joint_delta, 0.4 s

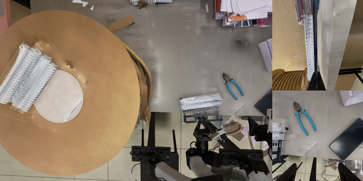R joints -6 55 42 -48 -5 -10, 238 -238 131, 49 4 -87, 10 -100 1, 75. L joints -83 127 29 61 -83 54, 199 -26 25, 100 2 -7, -7 4 -100, 3. Camera 451 210 917, -11 10 -99, -1 -99 -10

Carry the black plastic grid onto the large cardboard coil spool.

R500500500500500500501 L500484499499500503497
